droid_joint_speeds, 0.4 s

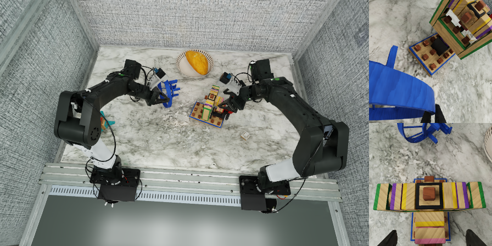R joints 13 84 62 -40 -37 -47, 308 -124 171, 24 66 -71, 94 -33 0, 70. L joints -9 93 58 -31 52 30, 316 116 135, 11 -82 -56, -81 -40 42, 4. Camera -173 11 865, 46 3 -89, 6 -100 0

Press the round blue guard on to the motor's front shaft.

[0.00, 0.00, 0.00, 0.01, 0.00, 0.00, 0.25, -0.02, 0.17, -0.31, 0.82, 0.25, 1.23, 1.00]
